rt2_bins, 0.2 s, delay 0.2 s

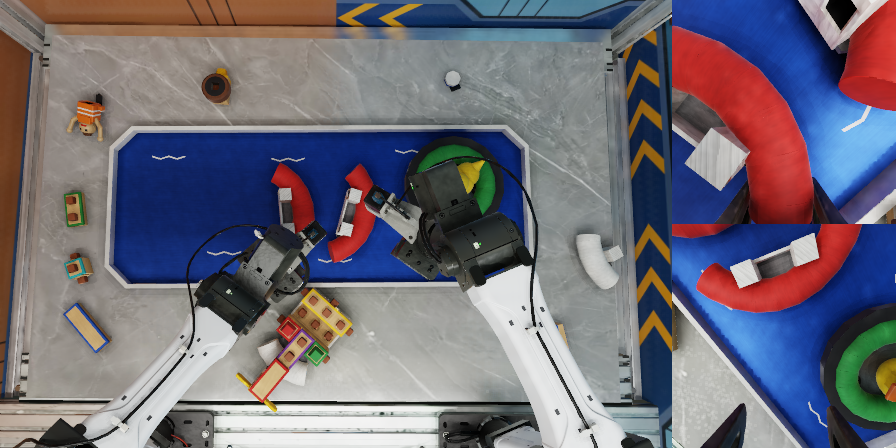R 351 -142 137, 10 14 -98, 83 -56 0, 55. L 323 78 33, 32 -19 -93, -74 -66 -12, 41. Camera 301 -10 860, 10 -1 -100, 1 -100 1

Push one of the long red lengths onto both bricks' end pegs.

0 121 144 145 133 103 172 96 127 138 157 114 135 106 255
